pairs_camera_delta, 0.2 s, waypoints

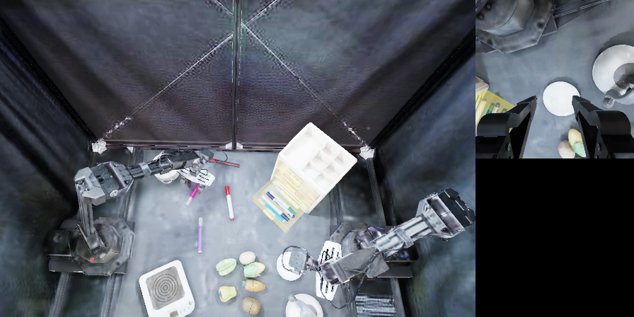R 266 342 888, 8 34 94, -28 91 -30, 42. L -172 120 1167, -7 54 84, -90 -40 19, 42. Camera 1134, 3 -44 -90

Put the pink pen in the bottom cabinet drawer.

R: position x=-1 y=+0 z=+0 rotation rx=+0.0 ry=-0.1 rz=-0.1 grip=+1 | L: position x=-2 y=+11 z=+17 rotation rx=-0.5 ry=-0.3 rz=+0.6
